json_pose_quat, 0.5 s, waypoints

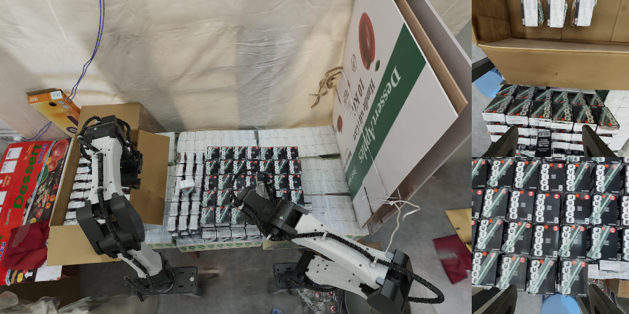R 194 -85 165, 54 3 -84, 4 -100 -1, 67. L 299 314 168, -3 -1 -100, 100 5 -3, 60. Camera -81 3 967, 49 -2 -87, -4 -100 0
{"right": {"position": [0.194, -0.085, 0.165], "rotation": [0.010, -0.960, -0.016, -0.280], "gripper": 0.067}, "left": {"position": [0.299, 0.314, 0.168], "rotation": [0.007, -0.688, -0.726, 0.015], "gripper": 0.060}}

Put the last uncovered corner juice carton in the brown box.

{"right": {"position": [0.150, -0.208, 0.135], "rotation": [-0.003, -0.965, -0.001, -0.261], "gripper": 0.068}, "left": {"position": [0.291, 0.232, 0.166], "rotation": [0.004, -0.659, -0.752, 0.010]}}
